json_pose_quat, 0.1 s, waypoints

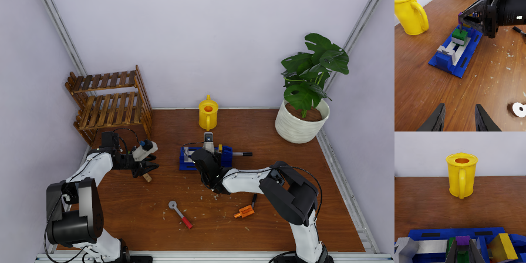R 425 11 111, 94 0 -34, 0 -100 1, 14. L 341 222 129, 32 -76 -56, -92 -39 1, 37. Camera -108 43 882, 63 1 -78, 0 -100 -1
{"right": {"position": [0.425, 0.011, 0.111], "rotation": [0.005, 0.818, 0.003, 0.575], "gripper": 0.014}, "left": {"position": [0.341, 0.222, 0.129], "rotation": [0.262, 0.737, -0.486, 0.390], "gripper": 0.037}}

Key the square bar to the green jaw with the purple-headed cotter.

{"right": {"position": [0.425, 0.011, 0.103], "rotation": [0.003, 0.817, 0.003, 0.576], "gripper": 0.000}, "left": {"position": [0.342, 0.222, 0.128], "rotation": [0.262, 0.737, -0.487, 0.389], "gripper": 0.036}}
